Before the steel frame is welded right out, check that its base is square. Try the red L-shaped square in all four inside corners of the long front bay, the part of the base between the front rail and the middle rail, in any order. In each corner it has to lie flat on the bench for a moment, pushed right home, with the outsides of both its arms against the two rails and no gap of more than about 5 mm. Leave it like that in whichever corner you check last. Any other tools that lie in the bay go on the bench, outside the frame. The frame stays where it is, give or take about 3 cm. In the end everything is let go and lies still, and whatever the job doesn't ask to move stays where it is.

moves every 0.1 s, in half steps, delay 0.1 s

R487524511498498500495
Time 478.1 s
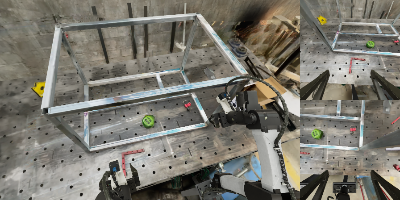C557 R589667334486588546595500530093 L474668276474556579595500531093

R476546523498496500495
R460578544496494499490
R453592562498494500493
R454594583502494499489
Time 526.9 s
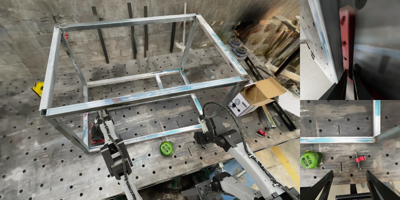C557 R578706325491591540598500522073 L419738330439578486576563517015

L533548515502504478500
L532548510502504478500
L531548510502504478500
L531548508502504478500
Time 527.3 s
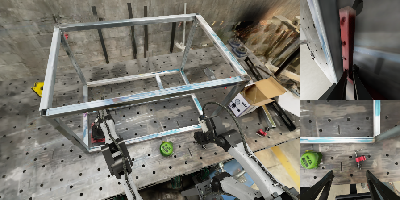C557 R578706325491591540598500522073 L419738332439578486576563517015

L531548510502504478500
L531548510503504478500
L531548510503504478500
L528538511502504482500
L524528512501504486500
L521510516500502492500
L514494520500500498500
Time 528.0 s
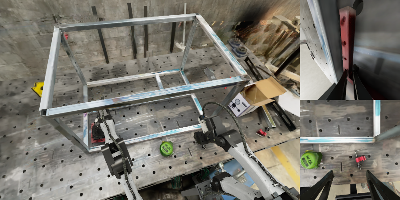C557 R578706325491591540598500522073 L419738332439578486576563518015

L517472523
L518452519502498499500
L517444513514484501500
L517448504524470502500
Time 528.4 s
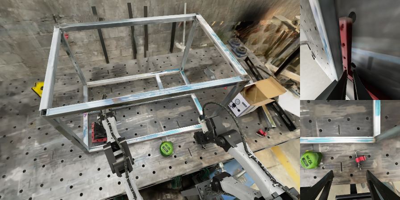C557 R578706325491591540598500522073 L422734335439578486576563518015

L520464493534452504506
L521470489546438505505
L520468493556430508508
L520466495562424509505
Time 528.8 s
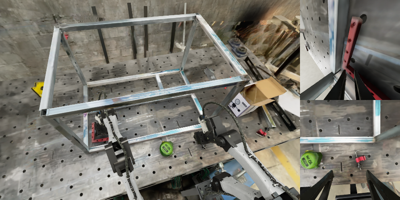C557 R578706325491591540598500522073 L425732334440578483568561541021

L522464493564422510507
L525464492564422508505
L527462492566422508507
L527458492566420508505
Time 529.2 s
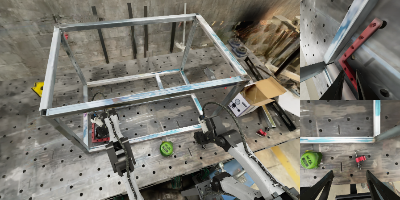C557 R578706325491591540598500522073 L428733333442579481542549576030

L528458495568420509507
L529460493568420509505
L527464492562426507506
L524464496558432506500
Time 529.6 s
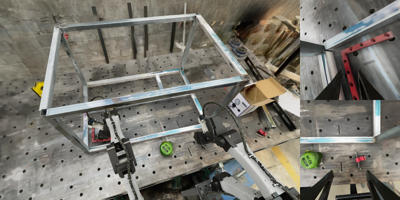C557 R578706325491591540598500522073 L431731331444581481507527596038

L519464499548448504500
L515466498539460502500
L510466502529474501500
L507468506521486499500
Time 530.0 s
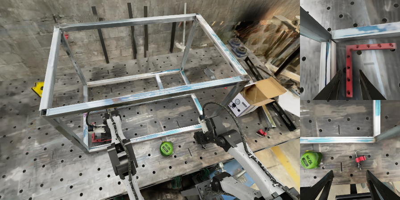C557 R578706325491591540598500522073 L433730330446582482481509598040

L507470506515492500500
L507470506513496499500
L505468505511500499500
L505468505511500499500
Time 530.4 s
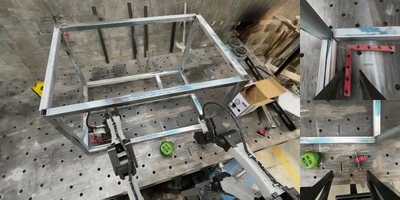C557 R578706325491591540598500522073 L434730330446582483476504597040

L503472503509500498500
L502482500
L502496499
L500506498
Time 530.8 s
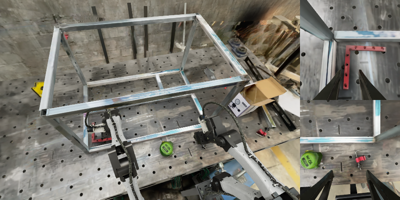C557 R578706325491591540598500522073 L434726331446583487476500597040

L501508496
L501506496
L499506496
L499504498
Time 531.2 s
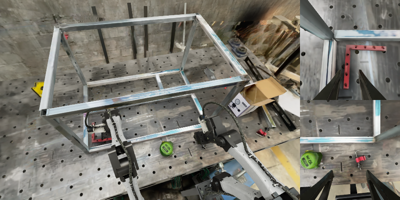C557 R578706325491591540598500522073 L434726331446583487476500597040

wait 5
L496522491498506500500
L494536484498510500500
L495534486500510500500
L488516505507508504500
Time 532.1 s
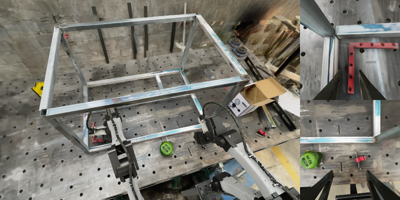C557 R578706325491591540598500522073 L436734326448584482479508597040

L483500518515506506500
L483498516513504505500
L484496513511502505500
L486496513509502504500
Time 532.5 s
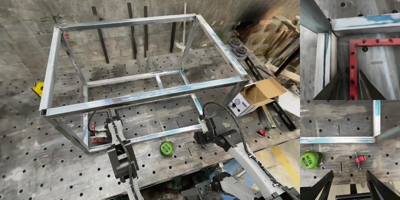C557 R578706325491591540598500522073 L435737327447584486481505598040

L487500509507500504500
L490502508508500502500
L490506508506500501500
L490510506
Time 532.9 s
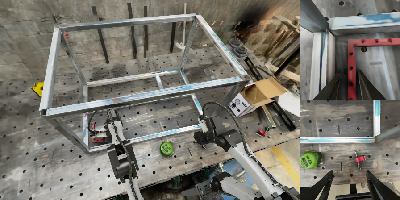C557 R578706325491591540598500522073 L435738328446583487481503598040

L491508504
L491508504
L491506502
L491504502
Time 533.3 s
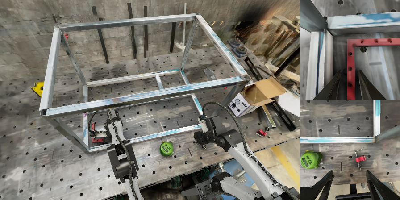C557 R578706325491591540598500522073 L435738328446583488481502598040

L491504502
L493504502
L493504502
L496504501
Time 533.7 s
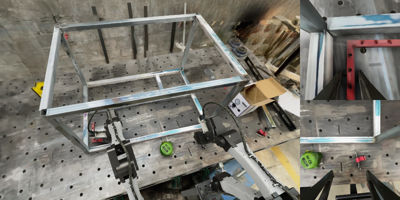C557 R578706325491591540598500522073 L434738328446583489481501598040

L500504502
L500504500
L500504500
L500504500
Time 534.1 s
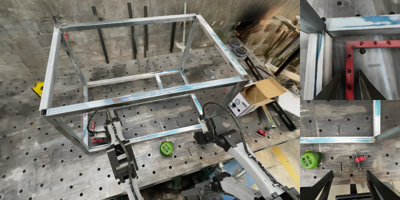C557 R578706325491591540598500522073 L434738328446583489481501598040

L500504498
L500504498
L500504498
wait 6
L500500500500500500460
L500500500500500500460
L500500500500500500483
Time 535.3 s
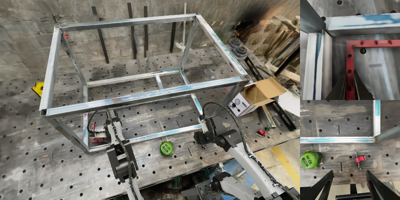C557 R578706325491591540598500522073 L434739328446583489481501598017

L500500500500500500485
L500500500500500500486
L500500500500500500485
L500482500
L500464500
L500436500
L500408500
L493400511501514502490
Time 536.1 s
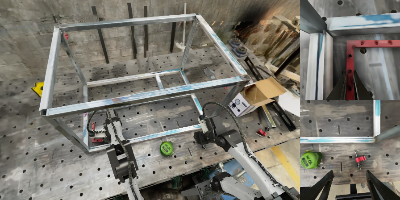C557 R578706325491591540598500522073 L434738328448584488481503598016

L484396521506528508490
L476408537510552509490
L469414550514570510490
L463422563518584511490
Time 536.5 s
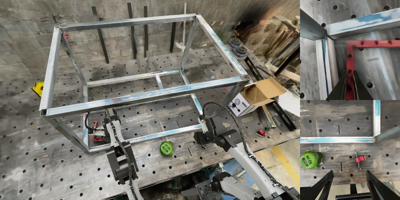C557 R578706325491591540598500522073 L435734328450586491497509600016

L460428578520590511490
L459428589522594512490
L461424595526598511490
L465420596528600511490
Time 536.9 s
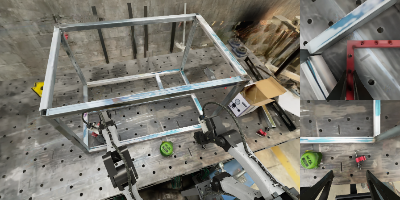C557 R578706325491591540598500522073 L431734332455589510537508592016

L468418595528600511490
L470416595528600511490
L471416600530602512490
L470416604530596512490
